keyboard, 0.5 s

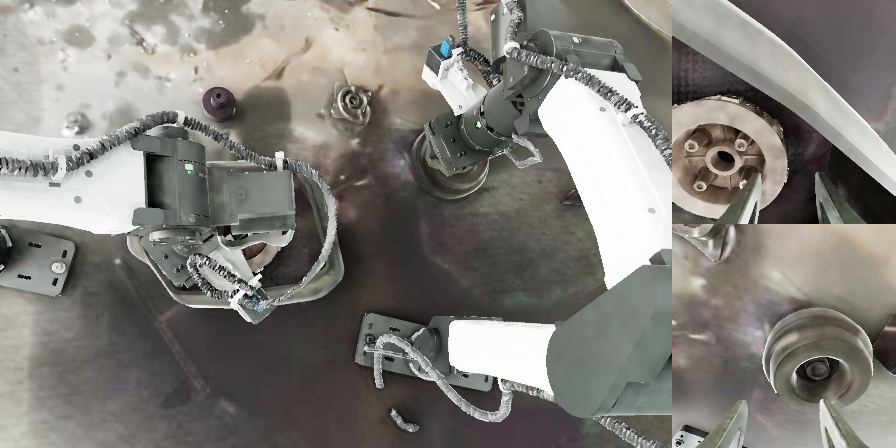R 285 617 203, -1 100 -1, 91 1 41, 52. L -23 653 64, 9 98 -16, -76 -4 -65, 39. Camera 703, 20 97 16, 98 -21 0

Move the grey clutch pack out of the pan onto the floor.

R> x1 L> a1 f15 x1
